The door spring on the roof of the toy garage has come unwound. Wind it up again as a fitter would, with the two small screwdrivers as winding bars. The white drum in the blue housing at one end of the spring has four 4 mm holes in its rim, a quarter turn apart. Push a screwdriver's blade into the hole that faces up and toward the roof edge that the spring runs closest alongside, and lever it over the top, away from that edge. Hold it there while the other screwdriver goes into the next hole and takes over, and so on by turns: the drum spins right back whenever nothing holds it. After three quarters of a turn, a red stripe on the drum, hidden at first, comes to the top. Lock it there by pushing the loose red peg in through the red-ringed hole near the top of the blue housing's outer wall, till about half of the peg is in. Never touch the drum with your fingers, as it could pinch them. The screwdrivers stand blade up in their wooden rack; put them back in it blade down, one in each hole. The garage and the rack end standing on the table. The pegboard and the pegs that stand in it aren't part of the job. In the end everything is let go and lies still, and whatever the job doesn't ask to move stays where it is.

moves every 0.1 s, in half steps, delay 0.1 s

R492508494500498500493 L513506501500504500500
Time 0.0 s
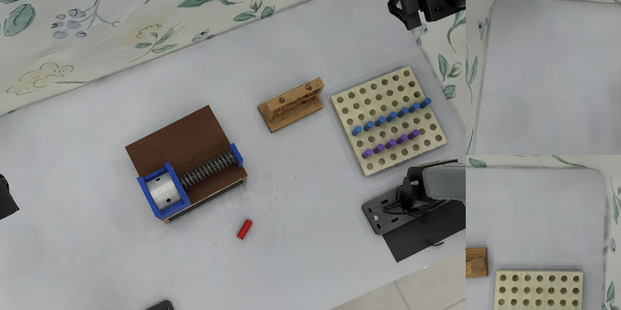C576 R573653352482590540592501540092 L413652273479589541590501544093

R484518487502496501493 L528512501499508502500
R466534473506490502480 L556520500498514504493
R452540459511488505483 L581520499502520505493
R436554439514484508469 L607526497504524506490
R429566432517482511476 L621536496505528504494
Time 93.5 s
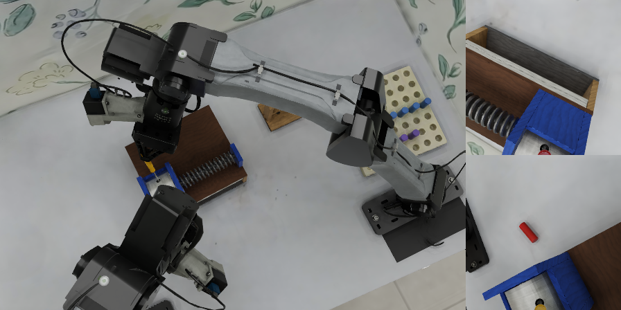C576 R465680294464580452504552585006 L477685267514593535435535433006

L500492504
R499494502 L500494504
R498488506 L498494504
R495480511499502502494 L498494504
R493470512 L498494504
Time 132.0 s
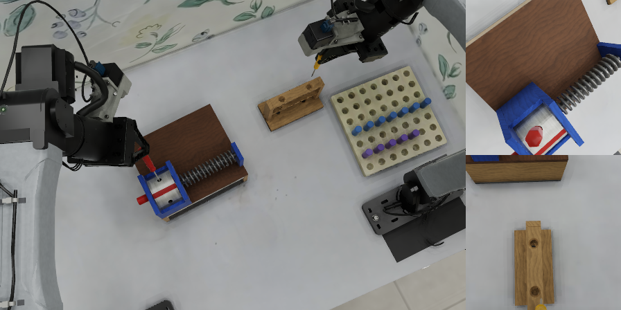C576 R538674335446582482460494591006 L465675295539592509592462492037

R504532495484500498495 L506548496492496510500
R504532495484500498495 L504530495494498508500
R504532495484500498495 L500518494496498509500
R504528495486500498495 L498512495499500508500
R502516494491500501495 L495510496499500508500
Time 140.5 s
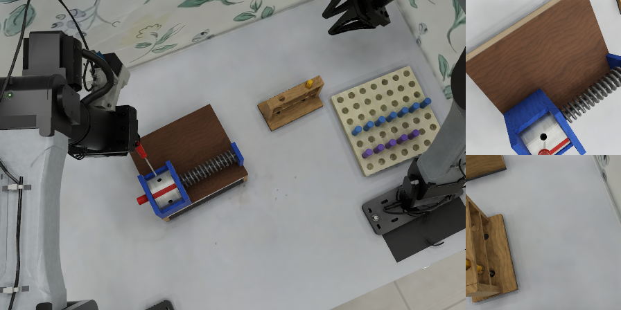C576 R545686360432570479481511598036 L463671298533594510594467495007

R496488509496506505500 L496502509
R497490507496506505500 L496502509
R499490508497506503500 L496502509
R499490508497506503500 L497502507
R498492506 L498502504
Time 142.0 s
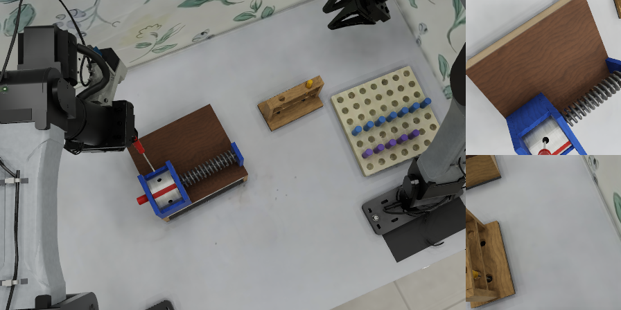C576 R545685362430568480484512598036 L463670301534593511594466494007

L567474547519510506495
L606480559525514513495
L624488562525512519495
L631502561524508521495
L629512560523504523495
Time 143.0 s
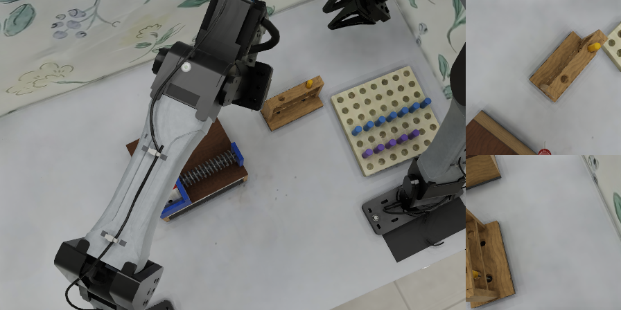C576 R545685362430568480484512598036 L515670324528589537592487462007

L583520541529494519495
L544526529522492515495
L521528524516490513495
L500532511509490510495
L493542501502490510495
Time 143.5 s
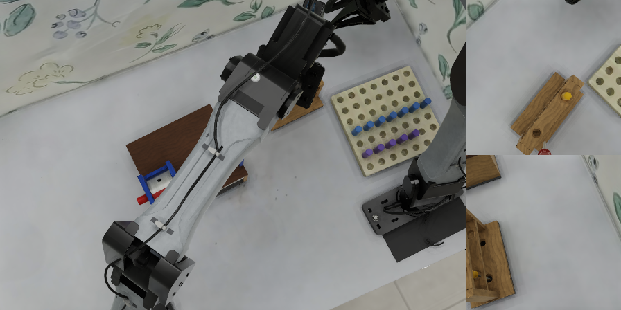C576 R545685362430568480484512598036 L527675330523584549591498459007

L493534497500492506495
L493512495500492504495
L495498496504494502495
L497498497504494502495
L495498496504494502495
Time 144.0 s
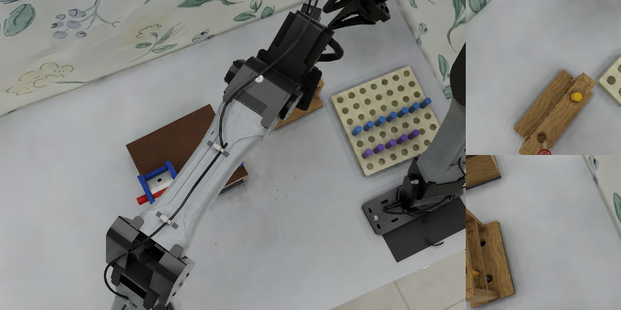C576 R545685362430568480484512598036 L526679330521585548592499460007

L496498494503494503495
L496492494504494502495
L500486496
L500484496
L499482497
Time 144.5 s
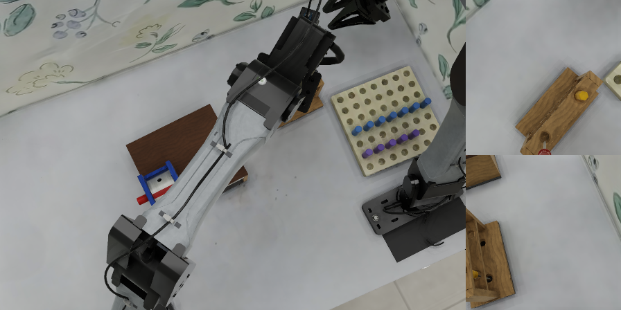C576 R545685362430568480484512598036 L526681329518586548593501463007

L501484498
L501492498
hold
L502504501
L502504501
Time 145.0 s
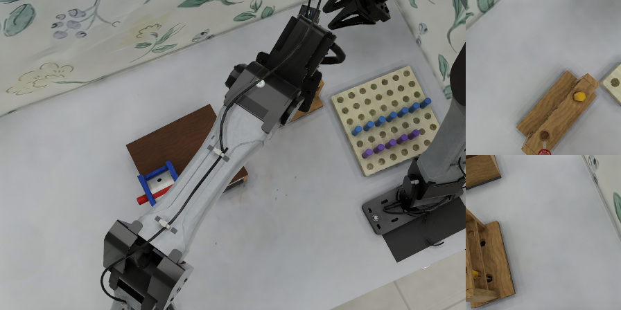C576 R545685362430568480484512598036 L526679329519585550593501463007

L502508501
L502514501
L500520500
L501520498
L501514498
L501510498500498500495
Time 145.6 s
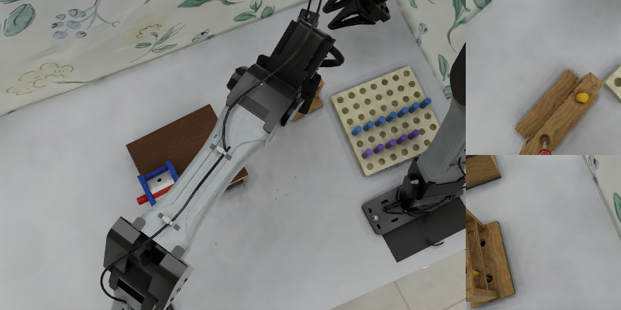C576 R545685362430568480484512598036 L526683330518585549593501463007

L501510498
L501510498
L498512499
L498514499
L498520499
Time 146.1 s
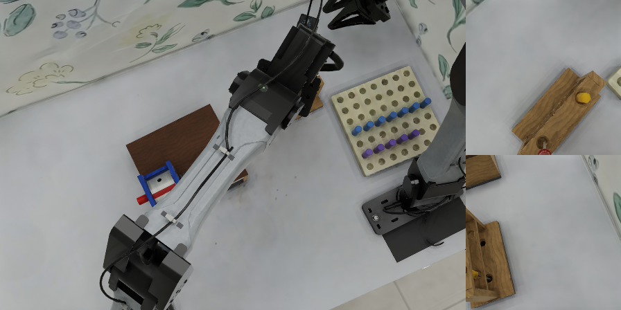C576 R545685362430568480484512598036 L526686329518585549593501464007

L498526499499498502495
L496528498
L498530499
L498532499
L498530499500498500495
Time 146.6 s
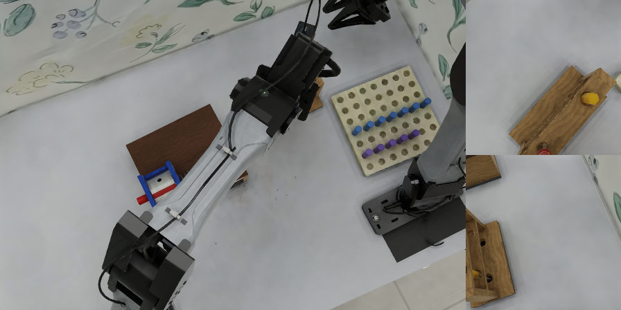C576 R545685362430568480484512598036 L526692330518585549593501464007

L498524499
L496522498
L498518499500498500495
L498516499
L498516499
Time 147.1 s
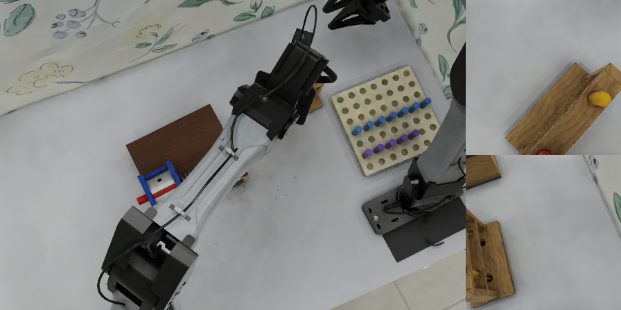C576 R545685362430568480484512598036 L526696330518585550594501465007

L499522497
L499528497
L497530497
L497536497494498504495
L498542495494498504495
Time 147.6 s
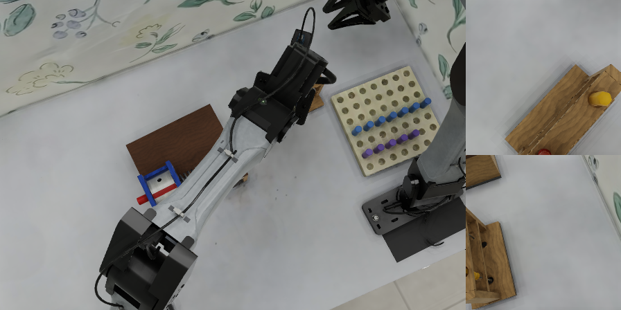C576 R545685362430568480484512598036 L526696330518583552594501466007

L497542497494498504495
L496542494491500505495
L499532497492500503495
L499530497494500504495
L499530497494500504495
L499530497494500504495
L499530497494500504495
L499528497494500504495
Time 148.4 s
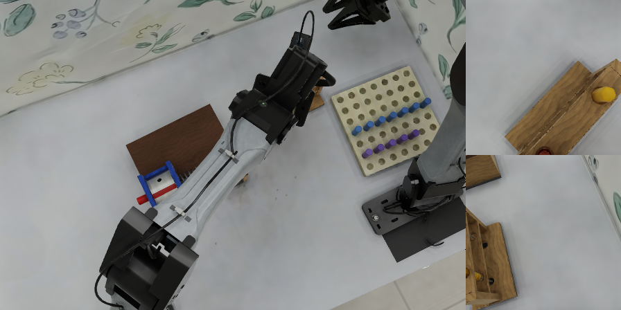C576 R545685362430568480484512598036 L526698330518584552594501466007

L499524497495500502495
L499516497
L501506498
hold
hold
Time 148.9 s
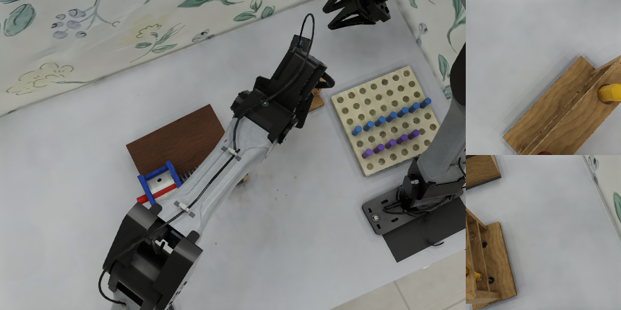C576 R545685362430568480484512598036 L526701330516585550594502467007

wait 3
L500500500500500500521
L500500500500500500521
L500500500500500500514
hold
hold
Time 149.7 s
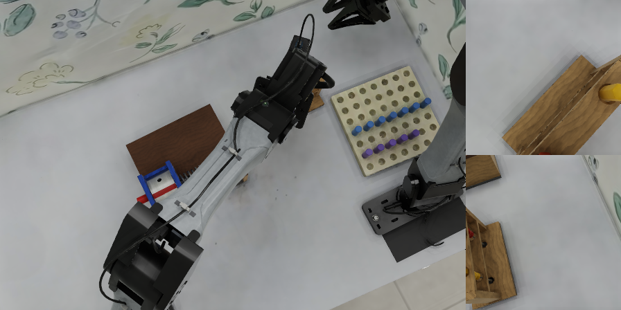C576 R545685362430568480484512598036 L526702329516585550594502467027

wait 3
L500486500
L500472500
L503446503
L509418510507500494500
L501396498510500491506
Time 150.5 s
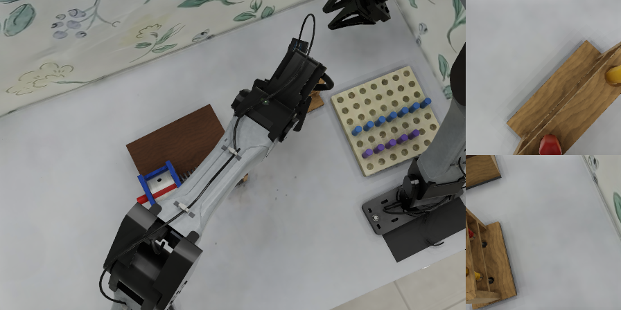C576 R545685362430568480484512598036 L525699327514587547594503467027

L489388480510500491506
L478386465509500493508
L475368461515500489505
L480382466515500489500
L483412469512500492500
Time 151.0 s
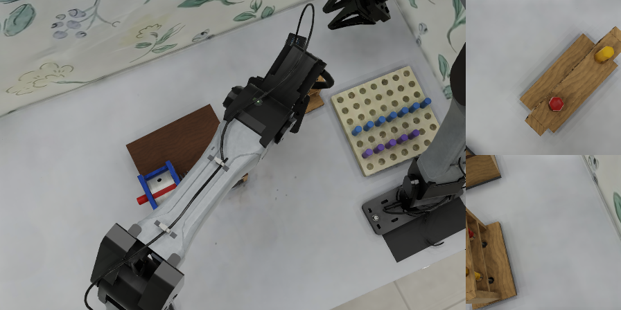C576 R545685362430568480484512598036 L521686321514587547594503467036

L489446480509500495500
L492466488506500496500
L495468491506500496500
L496462494507500494500
L496460494507500494500
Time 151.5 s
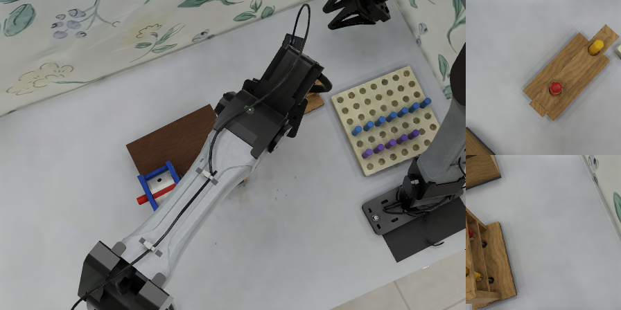C576 R545685362430568480484512598036 L520684320514587547594503466036

L496460494507500494500
L495464496507500494500
L497476497506500496500
L498492499
hold
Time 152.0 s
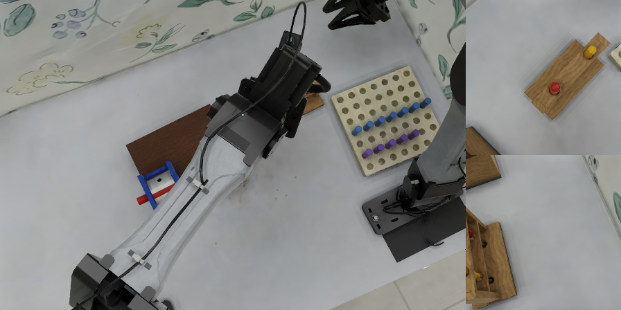C576 R545685362430568480484512598036 L519679319516585550594501467036

L503504503
L502502505
L501504503
L501504503
L501504503
L500504500
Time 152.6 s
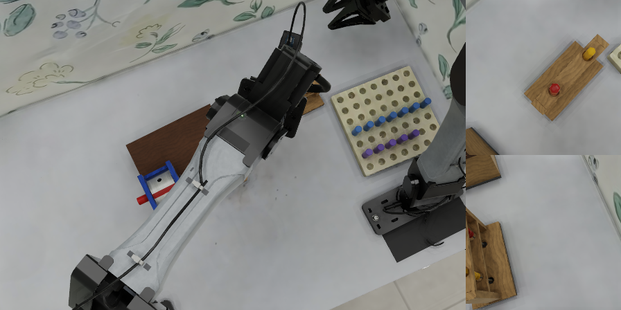C576 R545685362430568480484512598036 L519679319517585550594501467036

L500504500
L500504500
L500504500
L500504500
L500504500
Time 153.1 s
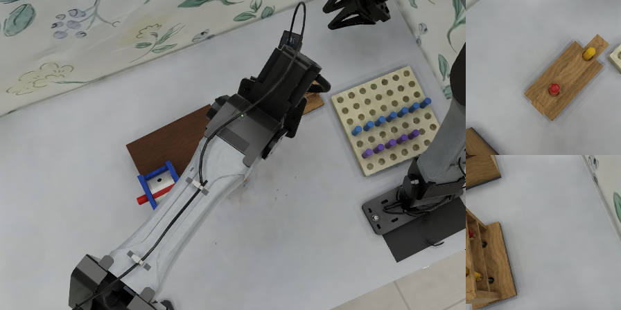C576 R545685362430568480484512598036 L519679319517585550594501467036

L500504500
L500504500
hold
hold
hold
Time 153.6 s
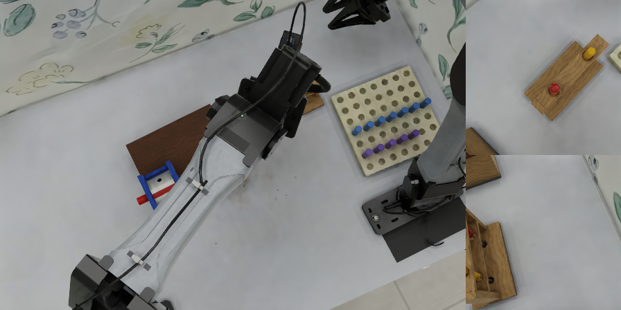C576 R545685362430568480484512598036 L519679319517585550594501467036

done
